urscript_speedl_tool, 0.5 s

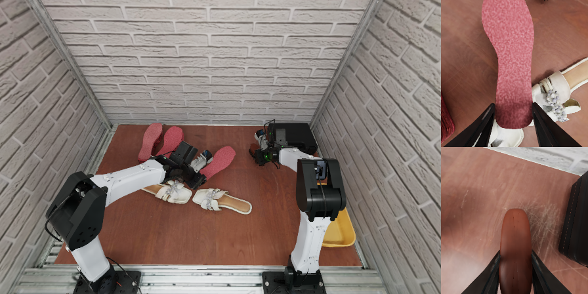R 196 752 562, -23 79 57, 93 0 37, 43. L -83 715 417, 35 86 36, 67 4 -74, 56. Camera 802, 1 78 63, 100 -1 0

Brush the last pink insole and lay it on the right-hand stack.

speedl(in_tool([0.000, 0.000, 0.000, 0.00, 0.00, 0.00]), a=5) # right
rq_move(177) # right
speedl(in_tool([0.006, -0.118, 0.057, -0.33, -0.02, 0.44]), a=5) # left
rq_move(131) # left
